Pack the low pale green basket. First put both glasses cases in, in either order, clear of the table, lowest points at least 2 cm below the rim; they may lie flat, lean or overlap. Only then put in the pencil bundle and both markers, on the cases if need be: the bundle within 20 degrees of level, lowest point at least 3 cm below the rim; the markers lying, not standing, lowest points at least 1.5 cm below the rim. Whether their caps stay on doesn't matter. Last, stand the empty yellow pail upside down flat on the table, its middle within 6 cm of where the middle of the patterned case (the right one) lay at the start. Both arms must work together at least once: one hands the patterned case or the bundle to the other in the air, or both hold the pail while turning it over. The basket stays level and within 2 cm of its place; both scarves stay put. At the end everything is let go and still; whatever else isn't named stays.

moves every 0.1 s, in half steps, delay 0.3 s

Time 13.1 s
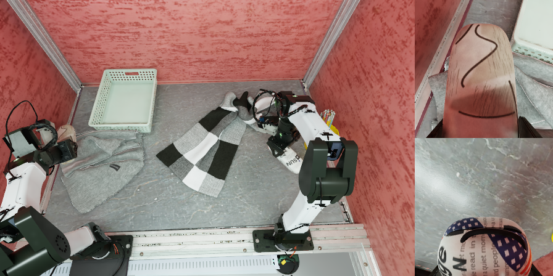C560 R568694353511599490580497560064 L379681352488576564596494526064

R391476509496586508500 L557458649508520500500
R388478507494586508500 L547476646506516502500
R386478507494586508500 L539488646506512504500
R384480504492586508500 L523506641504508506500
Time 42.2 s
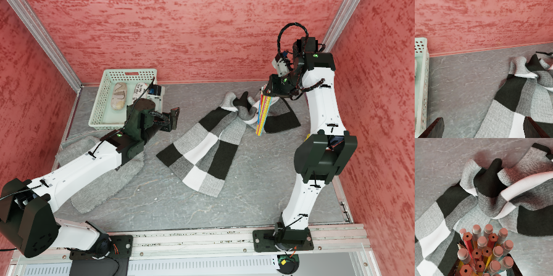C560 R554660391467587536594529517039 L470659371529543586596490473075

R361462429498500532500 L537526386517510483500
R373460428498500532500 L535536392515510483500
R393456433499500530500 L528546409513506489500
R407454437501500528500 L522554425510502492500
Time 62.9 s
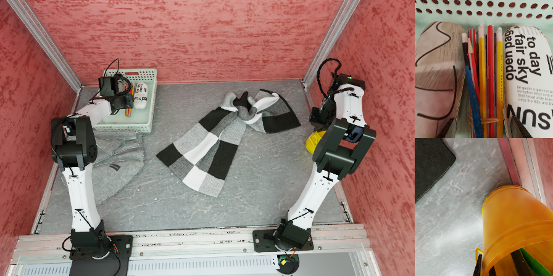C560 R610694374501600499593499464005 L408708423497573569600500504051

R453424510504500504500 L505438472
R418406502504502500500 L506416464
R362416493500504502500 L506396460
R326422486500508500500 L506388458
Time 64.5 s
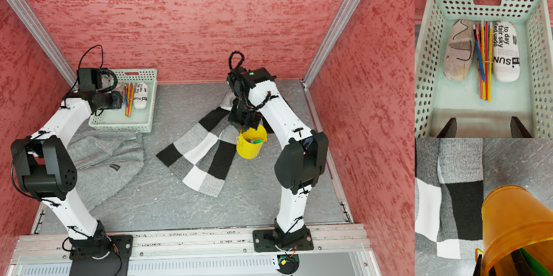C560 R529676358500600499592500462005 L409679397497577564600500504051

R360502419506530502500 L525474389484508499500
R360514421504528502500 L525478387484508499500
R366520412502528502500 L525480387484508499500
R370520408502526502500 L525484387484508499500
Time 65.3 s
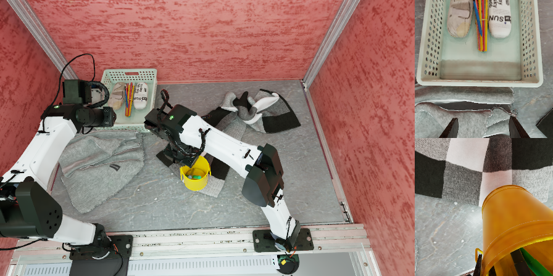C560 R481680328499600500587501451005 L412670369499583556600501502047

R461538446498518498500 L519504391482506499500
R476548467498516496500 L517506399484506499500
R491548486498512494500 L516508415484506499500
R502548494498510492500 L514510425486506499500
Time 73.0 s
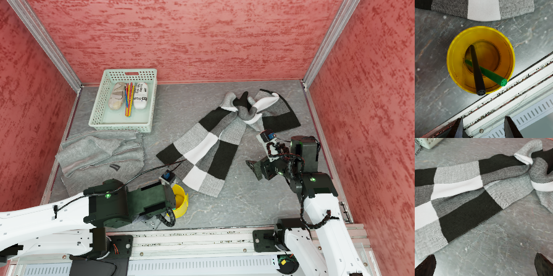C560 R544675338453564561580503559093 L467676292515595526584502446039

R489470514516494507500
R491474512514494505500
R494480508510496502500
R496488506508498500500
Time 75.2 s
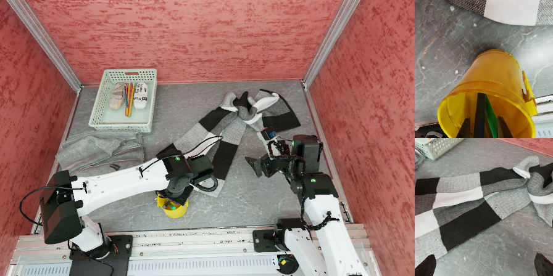C560 R543671340450558564579501561093 L473690305480598506588520457026

L498538498494500496500
L490542496492500498500
L492532496492500498500
L494526498492500498500
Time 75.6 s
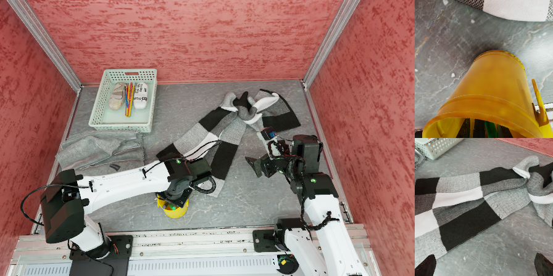C560 R543671340450558564579501561093 L472696305480598504588520456026

L494526496492500498500
L490530494492498500500
L490530494492498500500
L492530492492500500500
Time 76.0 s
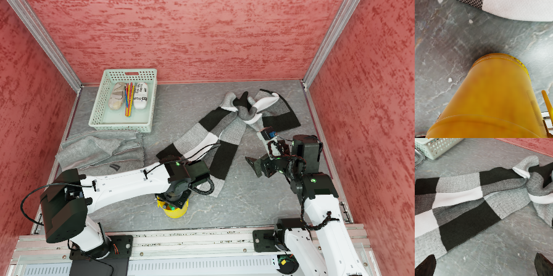C560 R543671340450558564579501561093 L471699305480598504588520456025

L490532492492500500500
L488530489492500502500
L486530489492500502500
L486530489492500504500
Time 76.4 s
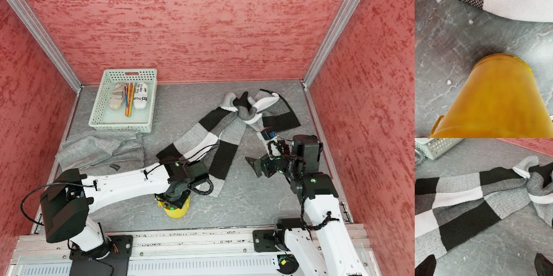C560 R543671340450558564579501561093 L471701305480598504588520456025

L486528489490500504500
L486528489490500504495
L486528489490500504495
L486528489490500504490
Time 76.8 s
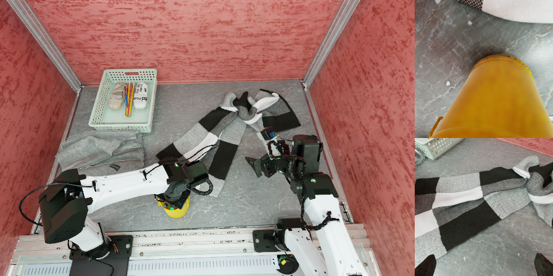C560 R543671340450558564579501561093 L471701305481598505588519456025

L486522489490500504490
L486522489490500504492
L486520489492498504494
L486518491492498504494
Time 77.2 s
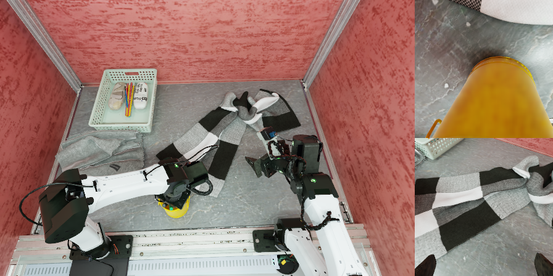C560 R543671340450558564579501561093 L471702306482598505588518456015

L486518491492498504495
L486518491492498504495
L486518491492498504495
L486518491492498504505
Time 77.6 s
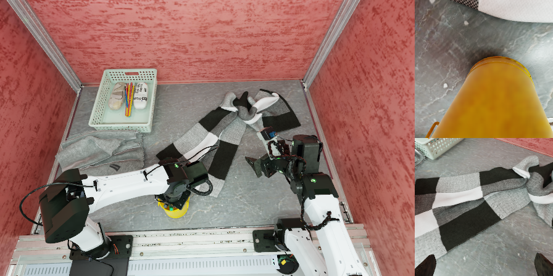C560 R543671340450558564579501561093 L471702305482598504588518455011

L486520491492498504500
L486518491492498504500
L486518491492498504500
L486518491494498504500
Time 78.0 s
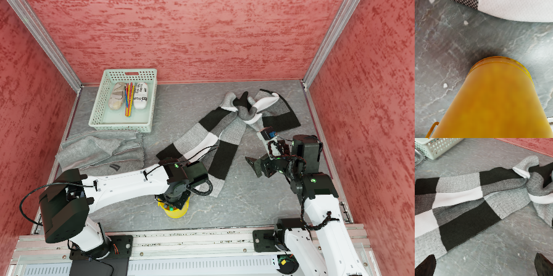C560 R543671340450558564579501561093 L471702305482598504588518455011

L486520491492498504500
L486518491492498504500
L486518491494498504500
L490492490494498504500
L493464486496498502500
L495432480498500500500
L495404478502500494500
L490384465505502480500
L480374455506504468500
L472372455504504462500
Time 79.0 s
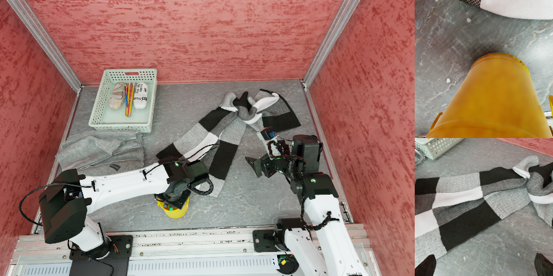C560 R543671340450558564579501561093 L472698305482598504588518455011

L474374459502504458500
L479378485504504460500
L482380509504502460500
L488418574507492470500
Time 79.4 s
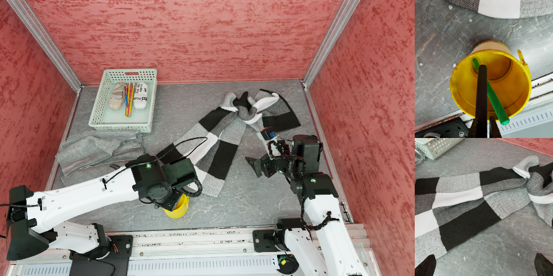C560 R543671340450558564579501561093 L470679300499599511589506454011

L494454624511484480500
L489488656512480491500
L490500670516482493500
L478498677520484491500
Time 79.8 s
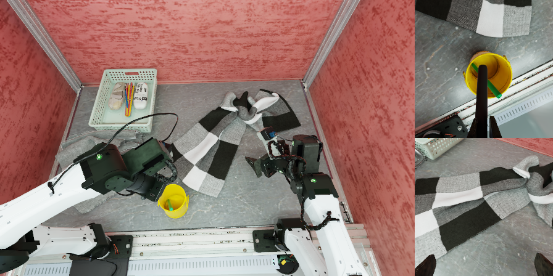C560 R543671340450558564579501561093 L466661306516597518591492459011

L469492681526486491500
L459492682528488491500
L453496684530488491500
L445502684530490493500
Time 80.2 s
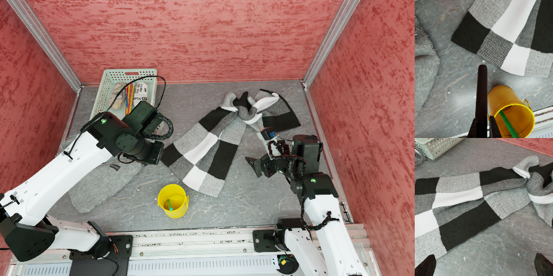C560 R543671340450558564579501561093 L460663332511596525597495475011

L439504683532490494500
L435506683532492494500
L431508681534494494500
L425512679536496494500
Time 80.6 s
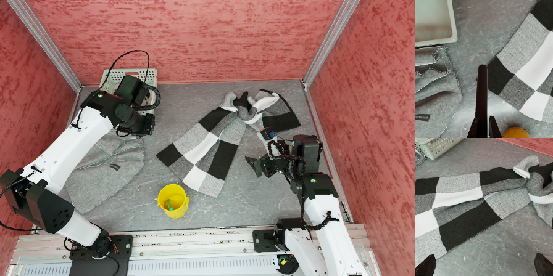C560 R543671340450558564579501561093 L449666358508593535599497487011

L421516676538498494500
L416522674538498494500
L410524672540500496500
L402526662540500498500
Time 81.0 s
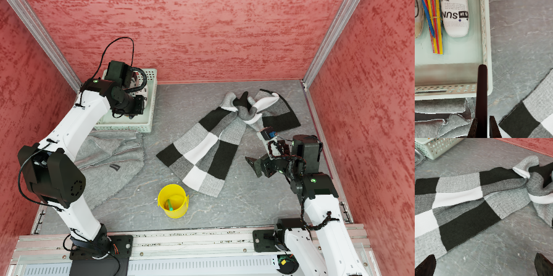C560 R543671340450558564579501561093 L435673383503590544600499496011

L395526653540500498500
L395524637540500500500
L398524625540502502500
L421532606534504502500
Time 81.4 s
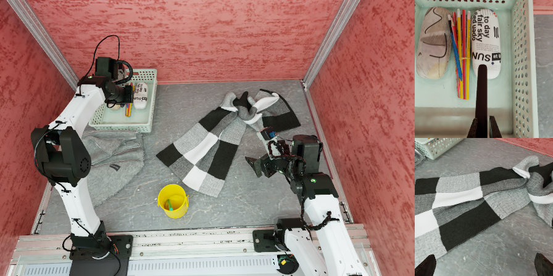C560 R543671340450558564579501561093 L416684408499583555600499503011

L441538597532506502500
L468540581526508501500
L487538567522510499500
L495524556520510499500
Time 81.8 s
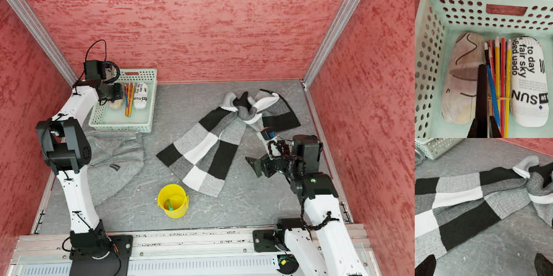C560 R543671340450558564579501561093 L401693420495578562600501507011

L496512550520508499500
L496510534514506499500
L497506526512506499500
L497506518508506498500
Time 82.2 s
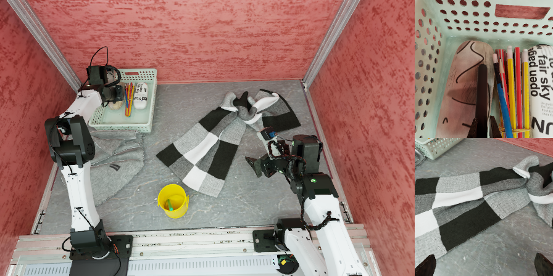C560 R543671340450558564579501561093 L399702427495575566600501506011

L497506516508506498500
L497506516508506498500
L497506516508506498500
L497506516506506498500
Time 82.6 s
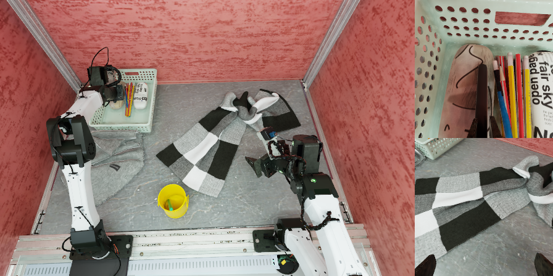C560 R543671340450558564579501561093 L399702429495574568600501506011

L497506514506506498500
L497506514506506498500
L497506514506506498500
L497506514506506498500
L497506514506506498500
L497504512506506496500
L498504508504504498500
L498502504
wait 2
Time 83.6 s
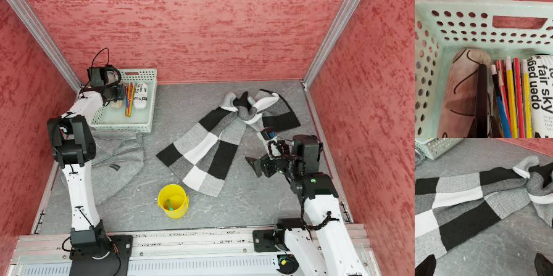C560 R543671340450558564579501561093 L399702430497572569600501504011

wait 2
L498502500500500498514
L498502500500500498514
L498500500500500500509
L498494500
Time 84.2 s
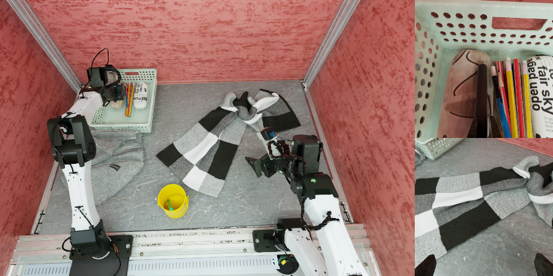C560 R543671340450558564579501561093 L399703431497571570600501503015

L500492502
L500492502
L505466488
L507438474
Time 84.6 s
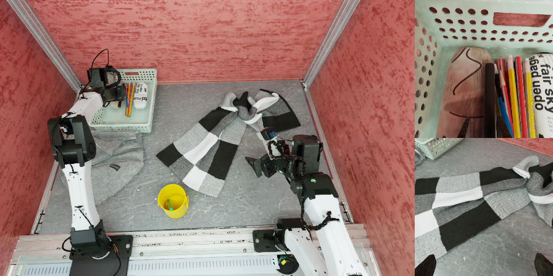C560 R543671340450558564579501561093 L399704430497572569600500503024

L527406447500498498500
L544366422498498496500
L578348410496492492500
L611354405492486490500
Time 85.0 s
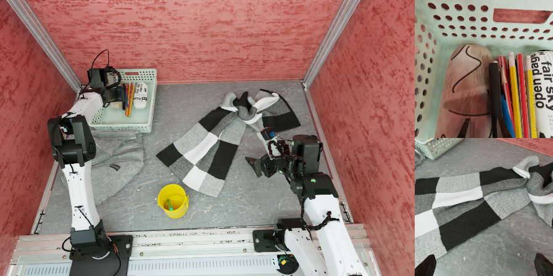C560 R543671340450558564579501561093 L399705429498573568600500503024

L635392388483480487500
L638438368473476487500
L617462347466470490500
L594462338466466494500
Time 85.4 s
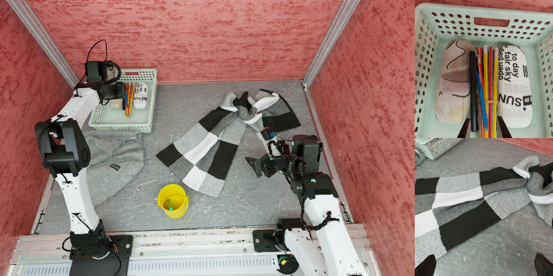C560 R543671340450558564579501561093 L410686418500575566600496505024

L580452334470464499500
L576446331474464501500
L574454327476466503500
L570464325478470503500
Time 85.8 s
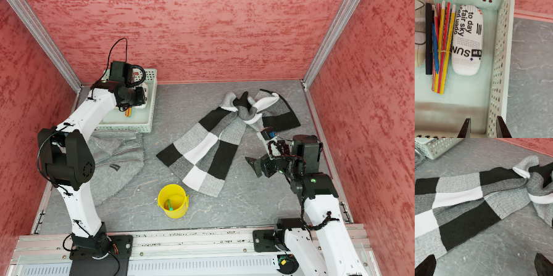C560 R543671340450558564579501561093 L436681396499585552599492514024

L565476323478472505500
L560480325480472505500
L556484324484474507500
L551486322484476507500
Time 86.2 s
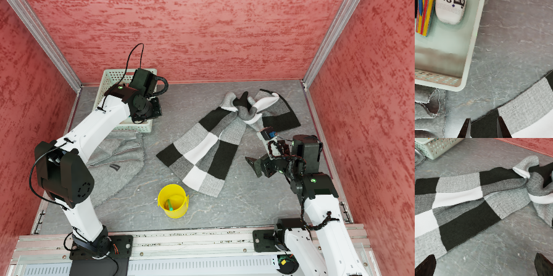C560 R543671340450558564579501561093 L451676376497590544597493522024

L541490322486478507506
L532492323488478507506
L520496325490478510505
L512498328491480512500
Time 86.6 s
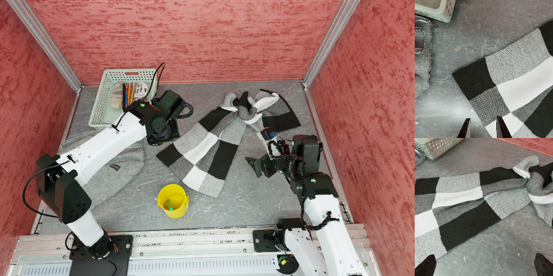C560 R543671340450558564579501561093 L468676351495594534596495526025

L498498342495480512500
L487498353497482512500
L472496373499482512500
L465494388501482512500
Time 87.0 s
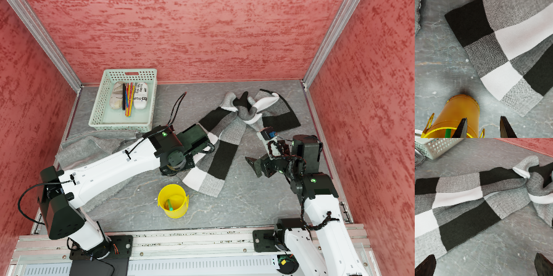C560 R543671340450558564579501561093 L480678324494596527596498528031

L458492408501484512505
L456490420503486512505
L453488438503488512500
L450486450504490510500
